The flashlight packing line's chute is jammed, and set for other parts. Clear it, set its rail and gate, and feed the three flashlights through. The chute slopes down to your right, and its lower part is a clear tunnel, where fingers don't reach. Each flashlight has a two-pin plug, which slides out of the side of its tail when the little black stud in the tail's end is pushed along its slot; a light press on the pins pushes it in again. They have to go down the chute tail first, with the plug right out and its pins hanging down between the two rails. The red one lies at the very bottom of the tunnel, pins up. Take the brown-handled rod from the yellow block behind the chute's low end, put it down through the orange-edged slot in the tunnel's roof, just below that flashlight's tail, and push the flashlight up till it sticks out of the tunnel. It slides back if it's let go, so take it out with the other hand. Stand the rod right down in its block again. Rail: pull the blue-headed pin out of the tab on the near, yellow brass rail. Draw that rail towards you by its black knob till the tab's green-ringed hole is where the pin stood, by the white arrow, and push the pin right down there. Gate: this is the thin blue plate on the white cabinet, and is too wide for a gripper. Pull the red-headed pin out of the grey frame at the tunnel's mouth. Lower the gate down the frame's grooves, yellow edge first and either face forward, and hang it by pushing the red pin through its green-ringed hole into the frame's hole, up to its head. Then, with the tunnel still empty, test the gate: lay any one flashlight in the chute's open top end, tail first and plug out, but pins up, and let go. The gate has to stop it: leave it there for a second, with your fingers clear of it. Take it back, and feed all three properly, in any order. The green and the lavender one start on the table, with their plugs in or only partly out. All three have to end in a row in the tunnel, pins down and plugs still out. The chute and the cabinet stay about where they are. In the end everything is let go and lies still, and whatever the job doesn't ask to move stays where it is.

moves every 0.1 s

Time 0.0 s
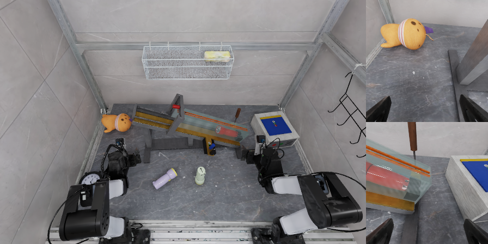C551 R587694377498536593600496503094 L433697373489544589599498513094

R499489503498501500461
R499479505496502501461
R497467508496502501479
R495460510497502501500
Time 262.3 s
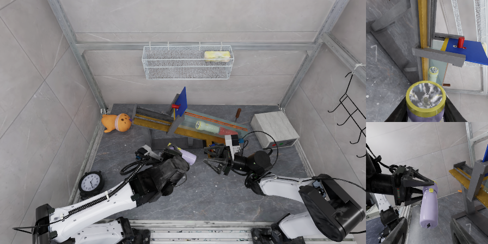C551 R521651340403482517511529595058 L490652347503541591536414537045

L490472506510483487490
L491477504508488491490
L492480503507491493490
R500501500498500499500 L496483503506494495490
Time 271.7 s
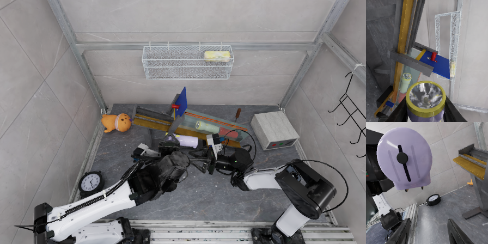C551 R507658342402485512505542590051 L489636349498525597506403525045

R505474508508504507500 L502540496489506517490
R505473508509505508500 L505548495486508522490
R506474506509505508500 L505550495485508523490
R506475504508505509500 L506551494485509523490
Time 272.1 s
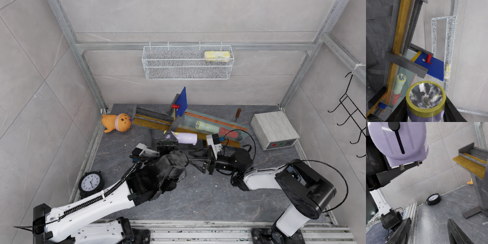C551 R507658342402485512505543590051 L489635349497523597502403523045

R506475504508504509500 L506551494485509523490
R506476505508505508500 L506551494485509523490
R506477505508505508500 L506551494485509523490
R506478505508505507500 L507551494485510523490
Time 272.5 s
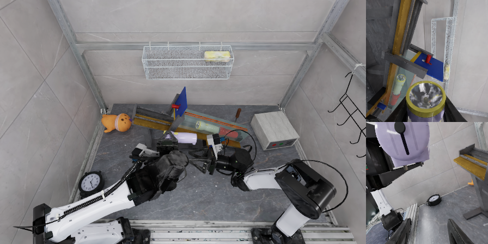C551 R507658342402484512505542590051 L488635349496522597502403522045

R506478505508505507500 L507551494484510523490
R505477506508505507500 L507552494484510524490
R505477506508505507500 L507552494484510524490
R505477506508505507500 L507552494484510524490
R505477506508505508500 L507552494484510524490
R505477506508505508500 L507552494484510524490
R505477506508505507500 L507552494484510524490
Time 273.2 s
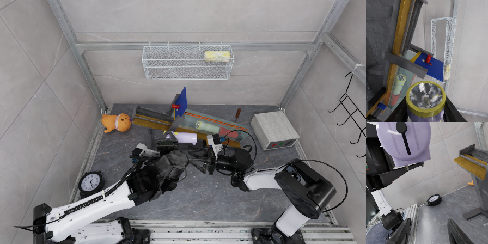C551 R507658342402484512504542591051 L489635350496523597503403523045

R505477506508505507500 L506550494485510523490
R505477506508505507500 L504544494486509520490
R505477506508505507500 L502532494489507515490
R505478506508505507500 L500523494491506511490
